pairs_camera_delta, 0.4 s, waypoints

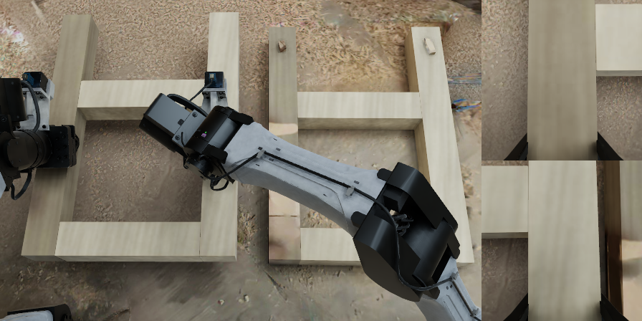R -34 -31 832, 5 -13 99, 100 0 -5, 55. L -314 -31 839, 3 -11 99, 100 0 -3, 53. Camera 859, -3 -36 -93

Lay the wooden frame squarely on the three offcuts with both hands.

R: position x=-2 y=-3 z=+1 rotation rx=+0.9 ry=-0.2 rz=+0.0 grip=-41 | L: position x=-1 y=-7 z=+1 rotation rx=+1.9 ry=-0.2 rz=+0.5 grip=-41
